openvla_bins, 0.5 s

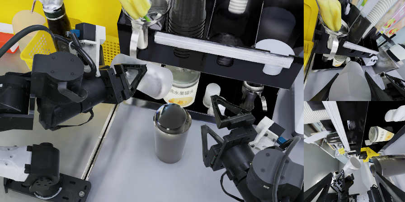R 117 31 628, -36 -72 60, -8 66 75, 91. L -40 -60 634, 68 -41 61, 68 4 -73, 54. Camera 770, 0 -59 -81

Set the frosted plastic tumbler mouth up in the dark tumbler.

133 119 124 129 122 138 255 165 123 118 127 170 100 119
